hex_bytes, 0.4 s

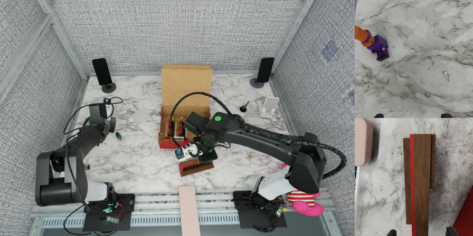R 88 735 292, -16 99 -5, -27 0 96, 39. L -349 770 489, -28 71 64, 94 34 3, 48. Camera 856, 0 84 55, 100 0 0

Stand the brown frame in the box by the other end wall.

80080080080080080097E8726019C086C94162081C
